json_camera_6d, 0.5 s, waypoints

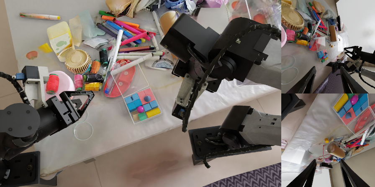R 126 -50 621, -2 2 100, -91 -42 -1, 59. L -131 14 572, 61 -42 68, 61 -31 -73, 59. Camera 700, 0 -38 -93
{"right": {"position": [0.126, -0.050, 0.621], "rotation": [-0.421, 0.906, -0.025, -0.907, -0.422, -0.014], "gripper": 0.059}, "left": {"position": [-0.131, 0.014, 0.572], "rotation": [-0.514, -0.855, -0.066, 0.607, -0.308, -0.733], "gripper": 0.059}}

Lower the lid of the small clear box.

{"done": true}
